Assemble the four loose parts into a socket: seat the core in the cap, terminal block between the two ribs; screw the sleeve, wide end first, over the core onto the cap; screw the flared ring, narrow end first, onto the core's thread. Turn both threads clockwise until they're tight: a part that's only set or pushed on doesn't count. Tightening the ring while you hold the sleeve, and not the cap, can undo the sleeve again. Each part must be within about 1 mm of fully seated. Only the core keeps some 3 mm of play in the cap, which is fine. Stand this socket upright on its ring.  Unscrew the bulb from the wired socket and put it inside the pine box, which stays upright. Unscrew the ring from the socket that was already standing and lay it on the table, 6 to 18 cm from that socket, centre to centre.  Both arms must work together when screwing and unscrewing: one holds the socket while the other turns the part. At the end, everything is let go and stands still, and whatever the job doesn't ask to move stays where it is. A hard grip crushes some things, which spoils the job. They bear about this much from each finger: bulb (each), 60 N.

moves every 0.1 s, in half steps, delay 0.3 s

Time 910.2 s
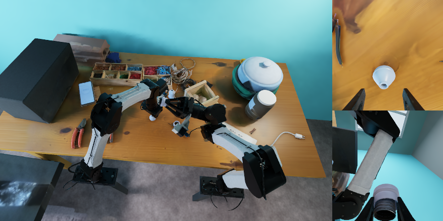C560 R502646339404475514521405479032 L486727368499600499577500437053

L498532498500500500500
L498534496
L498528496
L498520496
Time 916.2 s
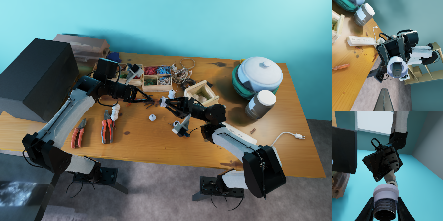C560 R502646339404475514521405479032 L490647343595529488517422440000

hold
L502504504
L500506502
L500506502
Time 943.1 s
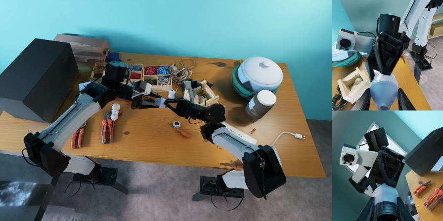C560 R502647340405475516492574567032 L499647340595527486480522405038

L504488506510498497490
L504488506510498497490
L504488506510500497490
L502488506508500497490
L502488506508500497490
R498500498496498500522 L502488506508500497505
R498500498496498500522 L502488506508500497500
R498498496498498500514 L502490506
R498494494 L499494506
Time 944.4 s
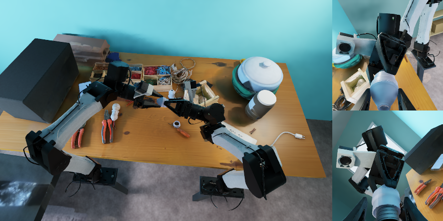C560 R502647341404476516492576564053 L501647341595527487479527406038

R551512492502502500500 L448490498498498504500
R566526493500506500500 L439502489497500508500
R552548502493516493500 L452538476494498523500
R533564509487522485500 L467566465491496535500
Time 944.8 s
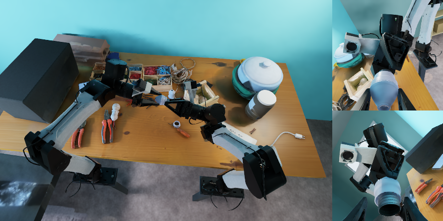C560 R504647340404476516491576565053 L497645343596528490482528406038

R517552509489520487500 L479560466492498529500
R512564523484526479500 L481570469493494535500
R511582535480532474500 L482582471493490541500
R509576531482528475500 L484574473493492537500
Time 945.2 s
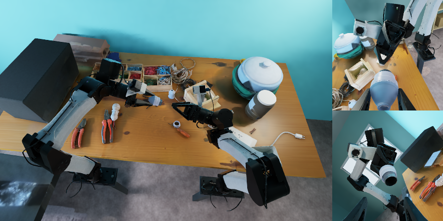C560 R511652339405480523498578563053 L492651342592539492481525405038

R509586531479528470500 L480584474491488541500
R509594533479530462500 L476592476492486545500
R508578525483524467500 L478580478491488537500
R508576525485522463500 L478584478491486541500
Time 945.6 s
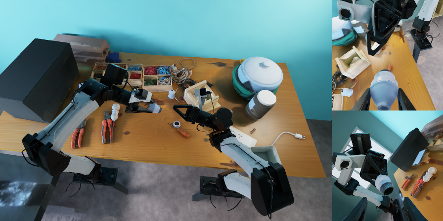C560 R512659342407491534513582556053 L492659339585553494480521404038

R510572527489520459500 L476590480492484545500
R510552523493516464500 L476576480491486537500
R510556523493514460500 L474582478489484541500
R512564523490512455500 L472592480490482545500
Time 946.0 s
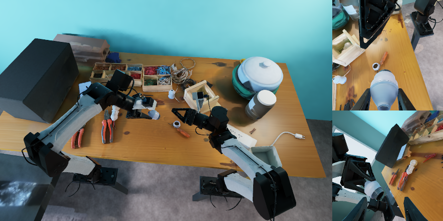C560 R513671345410510543531583545053 L490671338573568498481518403038

R509552517493510462500 L475580484489484539500
R510562519490506457500 L474590480488484543500
R511574517488504453500 L472600482488480547500
R509560515491504461500 L473588484489484541500
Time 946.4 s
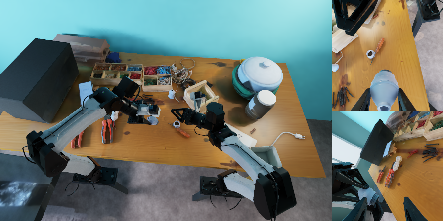C560 R513676348416527548548578540053 L489680334560580500482514403038

R511562513490500457500 L472594480490482545500
R513566513490498453500 L470596482490480547500
R509552513493498460500 L470582482491482541500
R511556511492494456500 L468590481490482545500
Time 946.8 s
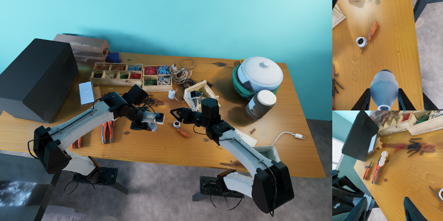C560 R514684349423544547562571535053 L488690333546589502485510402038

R515562509490492453500 L464594481492482549500
R513550509493492460500 L466580481491484541500
R515556507490490457500 L462588475490484545500
R516562505488488453500 L460590475492480549500
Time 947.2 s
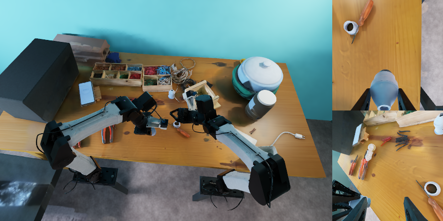C560 R514690352432560543573559534053 L487701332529596503490506401038

R513566509486482447500 L462580477494482545500
R517572507485480443500 L460566479493486539500
R522572502483476443500 L461536485494488527500
R524572500481474443500 L465520489496492518500
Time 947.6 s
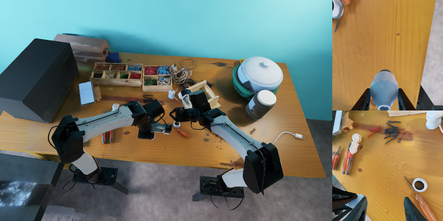C560 R515697354443574536582546535053 L487713329511599502494503400038

R526570498479472444500 L467516487495494516500
R526568496479470444500 L469516487493494515500
R527568492477468446500 L469516485493496515500
R529562490478468448500 L469516485493496515500
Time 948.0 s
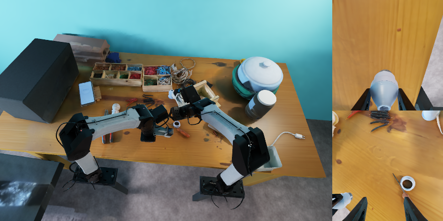C560 R515705357460588525587528542053 L486715329506600503496503400038

R529550486481476459500 L473516486493496513500
R529544484481478463500 L477514488495498510500
R527538484481478467500 L485508493497498506500
R521538488481480469500 L494504497
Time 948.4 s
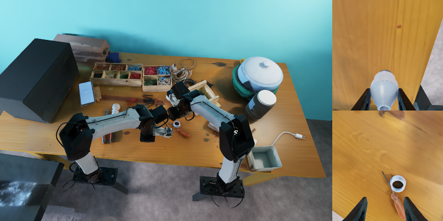C560 R516712360477596515585513552053 L484716328502600502498502400038

R521538486482480471500
R523532482484484477500
R521530482484484477500
R521530484484484477500
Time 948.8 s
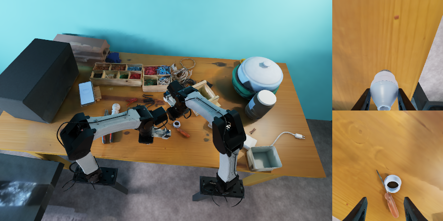C560 R517716360486599509581506558053 L482717327499600500499500400038

R517530487484484477500
R519528484484488479500
R518522480487492483500
R518518480487494487500
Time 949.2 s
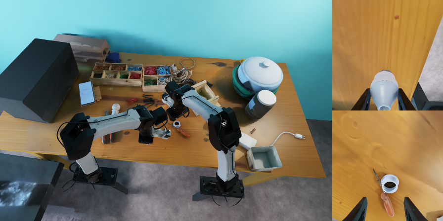C560 R517718361492600505578503562053 L482717327499600500499500400038

R517516483489494489500
R515516483489496491500
R513514487491496493500
R509510489494498495500
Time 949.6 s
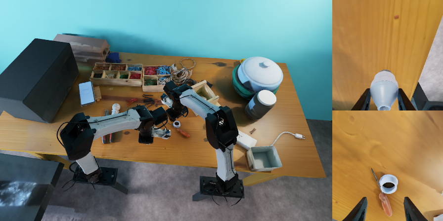C560 R518719360496600503577502564053 L482717327499600500499500400038

R505506494
hold
hold
hold
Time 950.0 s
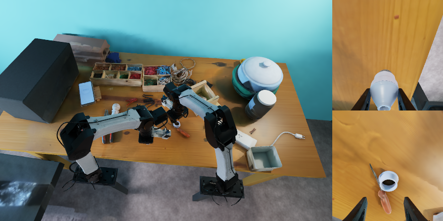C560 R520721358499600499576501565053 L482717327499600500499500400038

R502524498 L500508500
R504544496 L500516500
R503548494 L500516500
R503552494 L502520502
R500546500 L504520504
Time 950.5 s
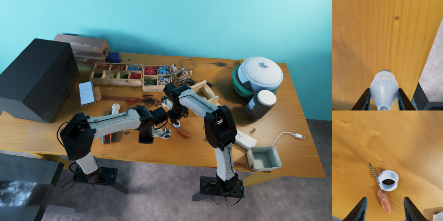C560 R520722358499600499576501565053 L482718327499600500499500400038

R500542500 L504522504
R500540500 L504520504
R500528500 L504512504
R500518500 L504512504
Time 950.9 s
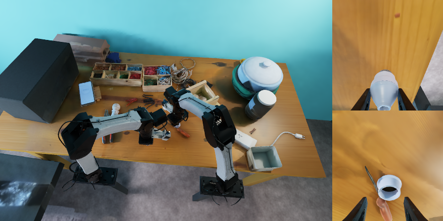C560 R521729356500600498576502565053 L482722327498600500499500400038

R500512500 L504512504
R502510498 L502516502
R502510496 L502518502
R504510496 L502514502
